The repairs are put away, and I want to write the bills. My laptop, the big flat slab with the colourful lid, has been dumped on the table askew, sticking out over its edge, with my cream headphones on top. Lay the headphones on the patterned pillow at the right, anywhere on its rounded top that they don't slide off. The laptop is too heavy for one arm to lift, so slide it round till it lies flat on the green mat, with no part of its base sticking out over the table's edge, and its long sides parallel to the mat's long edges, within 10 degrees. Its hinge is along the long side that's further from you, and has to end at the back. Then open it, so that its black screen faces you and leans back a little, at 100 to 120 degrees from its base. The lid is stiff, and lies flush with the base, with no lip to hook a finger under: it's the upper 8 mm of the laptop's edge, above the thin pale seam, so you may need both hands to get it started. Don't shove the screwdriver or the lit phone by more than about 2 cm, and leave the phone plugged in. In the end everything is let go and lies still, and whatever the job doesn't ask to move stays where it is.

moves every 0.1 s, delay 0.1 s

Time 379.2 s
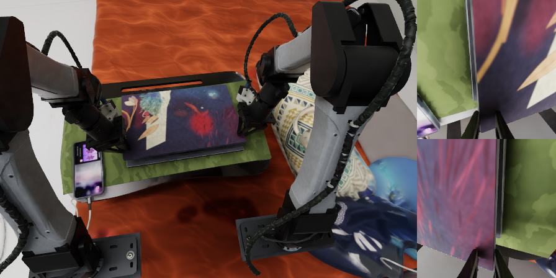C563 R531661334471593477594532514021 L448660319534594490592469523020

R439468484490502530500 L556465520509502468500
R439468484490502530500 L556465520509502468500
R439468484490502530500 L556465520509502468500
R439468484490502530500 L556465520509502468500
R439468484490502530500 L556465520509502468500
R458481488493501522500 L538478514507501478500
R477493491497501513500 L520492507505501489500
R491495496499501508500 L506493504504500494504
R505497501501501502500 L493495501503500499500
R504493502501504514521 L485486499502500499519
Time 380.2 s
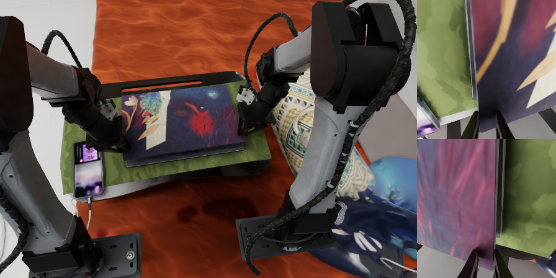C563 R531661334471593478593533514024 L448660320535593490592468523026

R503490502502508526521 L477478497502501500516
R500491502503511536531 L470468495501501500528
R495493502503511540519 L467460495502502500519
R488493503505510543529 L467457494502502500530
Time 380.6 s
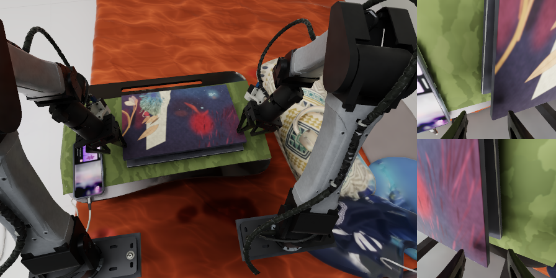C563 R533661335447583484584554504059 L441655320535593492592468524057

R484490506507510544519 L469458489500503499520
R486483507508511545526 L475463487499504499528
R488477508509512545516 L480466487498504499517
R486476508508509533509 L486473487498504499510
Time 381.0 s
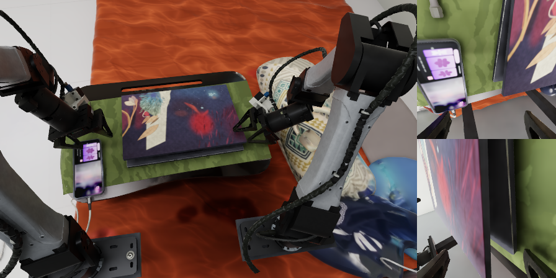C563 R530663335418557493557582498092 L431646319535594493592468524092

R483476505506506522500 L489478489499503499500
R479477503504504512500 L494484491
R477482500503503508500 L497486493
R473464508505505513500 L498487496
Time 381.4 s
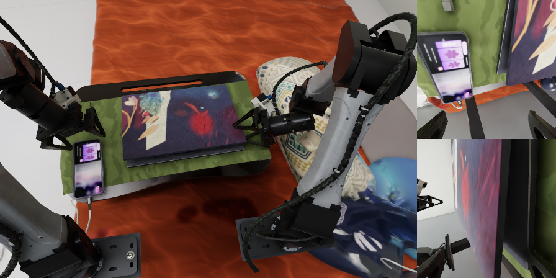C563 R527661335412547501547588500093 L429644317535593491592468523093

R469445516506506520500 L498487497
R470434520507507522500 L498488498
R480432521507509521500 L498488498
R494430524508512518500 L498489499
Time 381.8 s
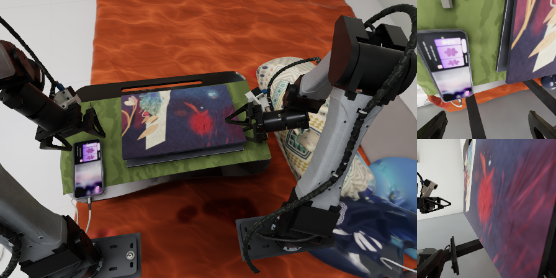C563 R521654337409541504542591503094 L429643317535593491592467522093

R497418530510514520500 L499493499
R497405537512515521500 L500498500
R497399543514514521500 L500500499
R497401549515514519500
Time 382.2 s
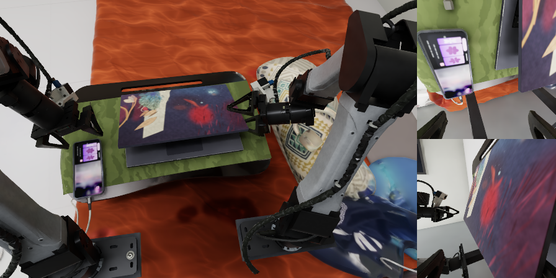C563 R521641342409538516539592499094 L428641317535593492592467522093

R497404553516513517500
R496410557517511516500
R496412562519508514500
R496417567521506512500
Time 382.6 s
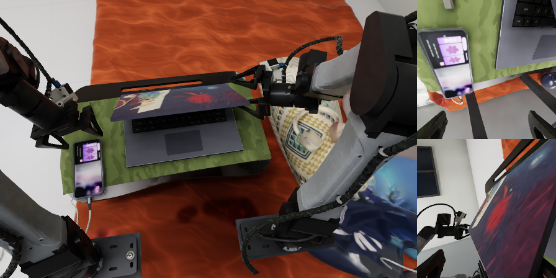C563 R520628353411533530530594486094 L428641317535593492592467522093

R495421572524506509500
R493424579527506506500
R493432581526507505500
R493445580523508504500
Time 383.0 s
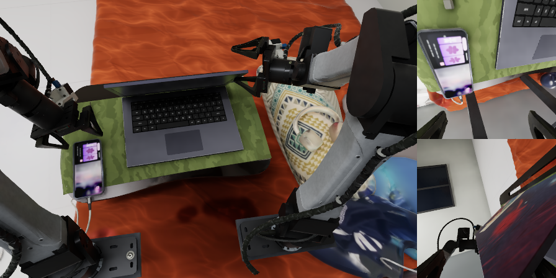C563 R518618369411525537520597483094 L428640317535593492592467522093

R493455579520509504500
R494464574518509503500
R495471569516510503500
R497477560515510502500
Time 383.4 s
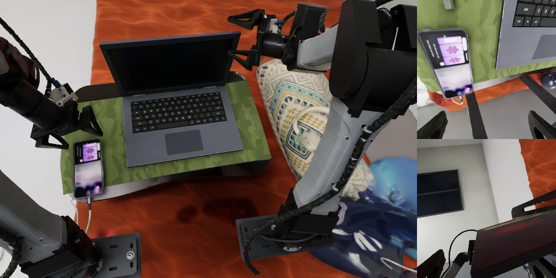C563 R514615387411517541513598486094 L428640317535593492592467522093

R498480554514511502500
R500482546513510501500
R501484541512509500500
R502483532512508499500
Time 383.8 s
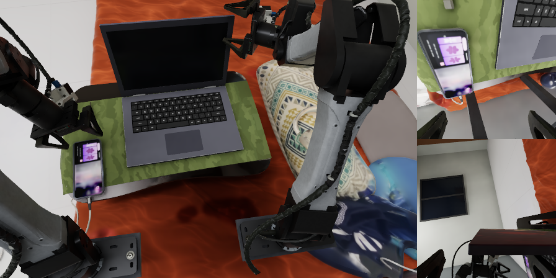C563 R513616397412514545509599487094 L428640317535593492592467522093

R503481525512508498500
R504480520512507498500
R505480518512506498500
R505480517512506498500
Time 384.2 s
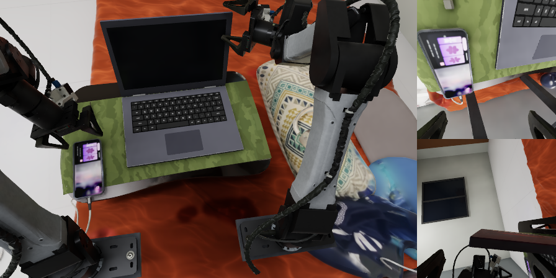C563 R512616399412513546508599486094 L428640317535593492592467522093

R505480517512506498500
R505480516512506498500
R505483514510505498500
R505489509507503498500
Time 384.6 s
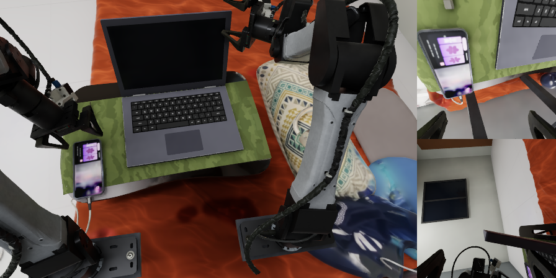C563 R513612402414510550509599494094 L428640317535593492592467522093

R504496504503502499500
R503501500
R501504498
R500504497
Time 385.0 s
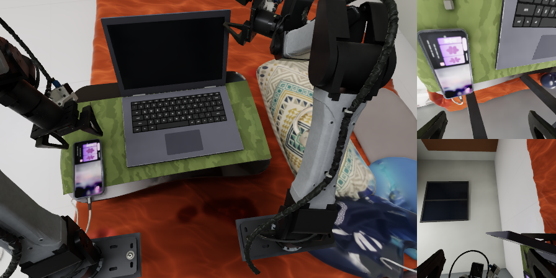C563 R513610404415509552509600498094 L428641317535593492592467522093

R500504497
R500504497
R499504496
R499504496
R499504497
R499504497
R499504497
R499504497
R500504497
R499503497
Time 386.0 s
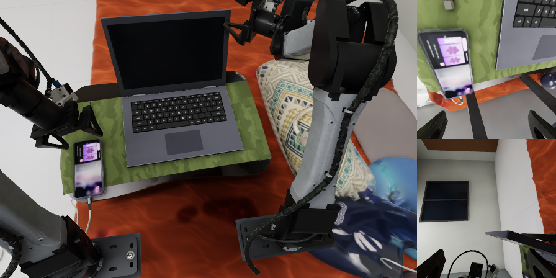C563 R513611404415510553510599498093 L428641317535593492592467522093

R499502497
R498499498
R499498498
R499498498
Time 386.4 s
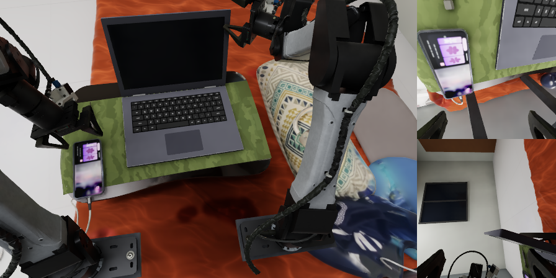C563 R513612404416510553510599496093 L428641317535593492592467522093

R499498499
R501497496499497502500
R503496494498495503500
R514493486498495503500
R526489480499497502500
R539485474
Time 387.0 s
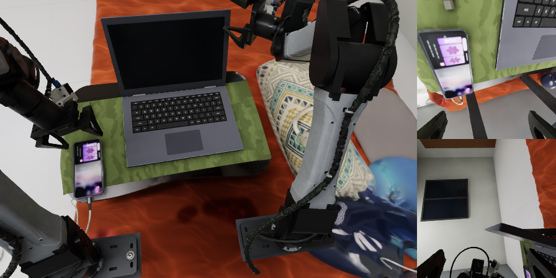C563 R517613399414511550508599492093 L428641317535593492592467522093

R544476472
R535473477505498500500
R525478481505497500500
R511487488503496500500
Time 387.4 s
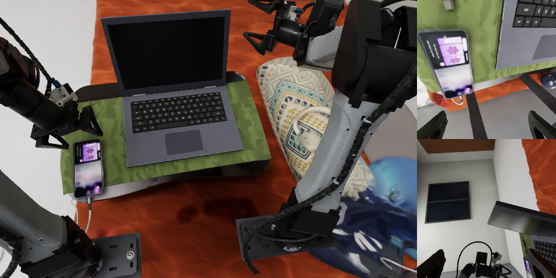C563 R529608394415509551507600494093 L428641317535593492592467522093

R503494491501497500500
R500495495
R501493496
R501492497503499499500
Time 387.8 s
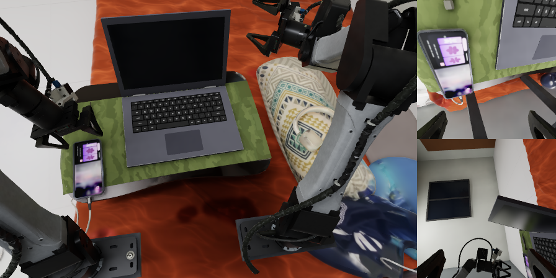C563 R529608392414509550507600493093 L428641317535593492592467522093

R501492497503499499500
R501492498503499499500
R502494499
R502497500
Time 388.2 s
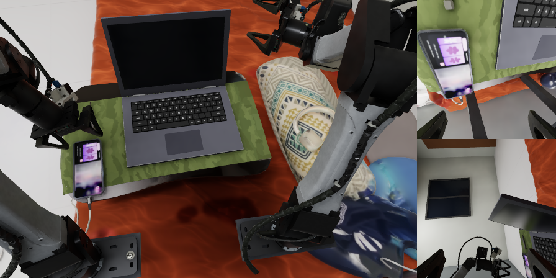C563 R529606391413509549507600495093 L428641317535593492592467522093

hold
hold
hold
hold
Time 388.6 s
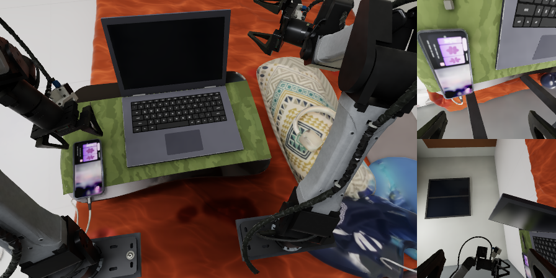C563 R529606391413509549508600495093 L428641317535593492592467522093

hold
hold
hold
hold
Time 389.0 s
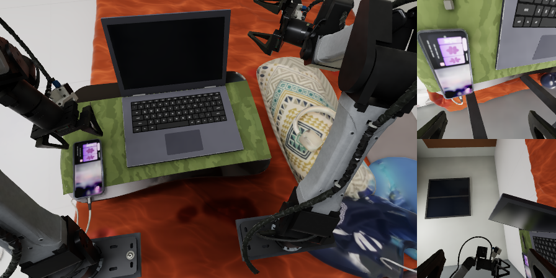C563 R529606391413509549508600495093 L428641317535593492592467522093

hold
hold
hold
hold
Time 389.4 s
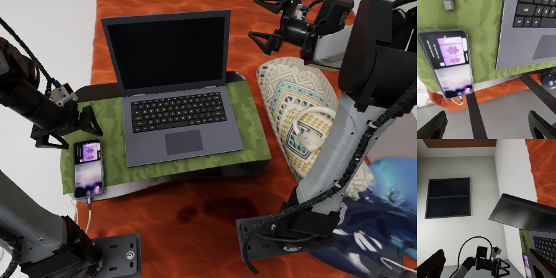C563 R529606391413509549508600495093 L428641317535593492592467522093

hold
hold
hold
hold
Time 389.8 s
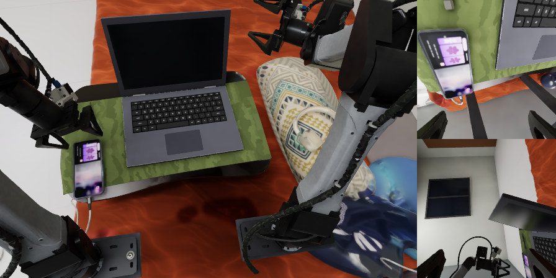C563 R529606391413509549508600495093 L428641317535593492592467522093

done
